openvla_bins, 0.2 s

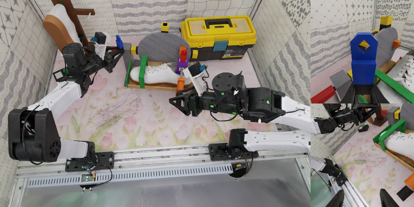R 74 -20 628, -80 -12 59, 57 -43 70, 56. L -144 -212 766, 73 -54 42, 68 64 -35, 22. Camera 833, -2 -48 -88

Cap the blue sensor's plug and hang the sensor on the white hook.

132 134 133 120 136 143 157 114 118 137 127 119 113 0
